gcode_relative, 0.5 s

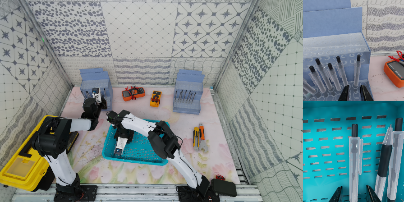R 264 91 21, -10 8 -99, 19 98 6, 32. L 523 257 143, 98 2 -21, 1 -100 -6, 17. Camera -115 -67 888, 63 0 -78, 0 -100 1

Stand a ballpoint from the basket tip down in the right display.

T1 G91 G1 X0.0 Y0.2 Z-0.3 A0.2 B0.1 C-0.4 S0.0
T2 G91 G1 X-0.4 Y0.4 Z-0.2 A0.0 B0.0 C0.0 S17.0
